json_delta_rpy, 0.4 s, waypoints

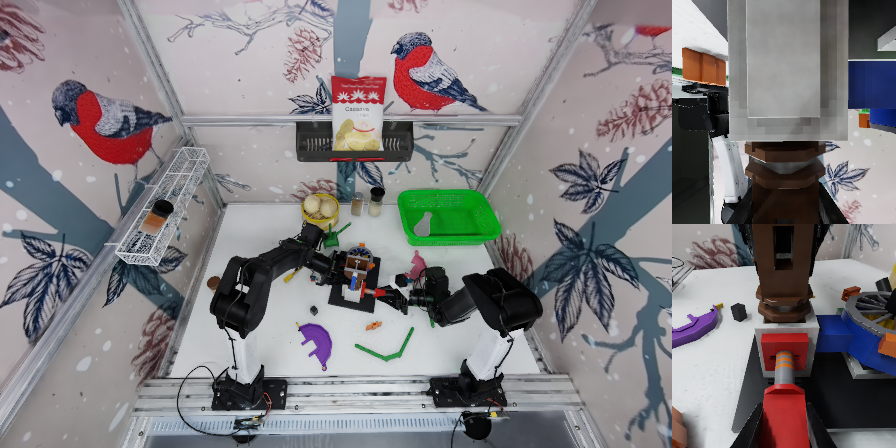R 278 -88 57, 23 94 -26, 97 -24 0, 28. L 303 14 129, -21 -89 -40, 97 -23 0, 36. Camera -127 74 901, 65 -1 -76, -1 -100 1

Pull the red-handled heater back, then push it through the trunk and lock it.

{"right": {"position": {"x": 4.7, "y": 17.9, "z": 3.0}, "rotation": {"roll": 0.1, "pitch": -1.1, "yaw": 0.3}, "grip": 0.00}, "left": {"position": {"x": 0.1, "y": 0.1, "z": -3.8}, "rotation": {"roll": -0.1, "pitch": 0.4, "yaw": 0.2}, "grip": 0.00}}
